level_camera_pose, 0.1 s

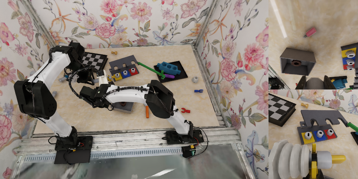R -151 665 461, 9 45 89, 97 -25 3, 10. L -257 666 474, 30 95 3, -4 -1 100, 27. Camera 834, -2 85 53, 100 3 0
R462666365509545589597475503010 L436666368530595503496499600027

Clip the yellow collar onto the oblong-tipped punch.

R461664366509545589597478502000 L435667368530595502496499600000
